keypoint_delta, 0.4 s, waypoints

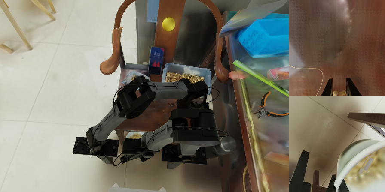R 3 905 192, -12 98 18, -47 -21 85, 5. L 225 831 366, 17 99 -2, -9 -1 -100, 20. Camera 847, 2 87 49, 100 -2 0

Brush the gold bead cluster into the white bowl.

R500500500498499504503501496 L472499499505501505492500514
